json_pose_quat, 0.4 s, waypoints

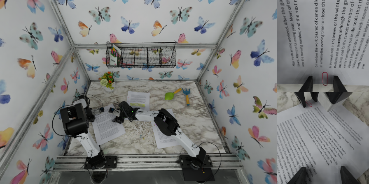R 317 258 15, 12 77 -63, 99 -13 2, 60. L 302 440 15, 1 2 -100, -89 -46 -2, 33. Camera -123 67 890, 63 -1 -78, -1 -100 0
{"right": {"position": [0.317, 0.258, 0.015], "rotation": [0.279, -0.677, -0.596, -0.331], "gripper": 0.060}, "left": {"position": [0.302, 0.440, 0.015], "rotation": [0.012, -0.855, 0.519, 0.004], "gripper": 0.033}}

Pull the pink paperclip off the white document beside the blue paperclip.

{"right": {"position": [0.314, 0.246, -0.012], "rotation": [0.258, -0.696, -0.598, -0.303], "gripper": 0.059}, "left": {"position": [0.299, 0.437, 0.011], "rotation": [-0.003, -0.854, 0.521, 0.006], "gripper": 0.032}}
